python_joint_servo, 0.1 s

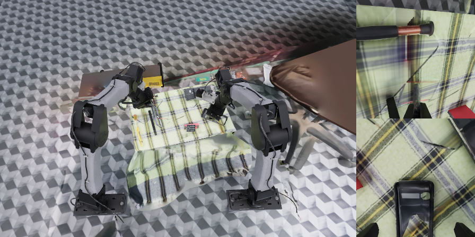R joints 13 115 83 -47 -12 -49, 398 -179 55, 13 25 -96, 89 -46 0, 86. L joints -17 127 100 -48 21 -36, 442 111 58, 11 -40 -91, 24 -87 42, 8. Camera -103 -17 950, 46 0 -89, -3 -100 -2
right.servo_j([0.226, 2.009, 1.454, -0.820, -0.202, -0.850])
right.gripper.move(0.086)
left.servo_j([-0.299, 2.209, 1.739, -0.841, 0.373, -0.625])
left.gripper.move(0.008)

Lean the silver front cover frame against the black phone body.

right.servo_j([0.231, 2.018, 1.446, -0.816, -0.185, -0.855])
left.gripper.move(0.000)
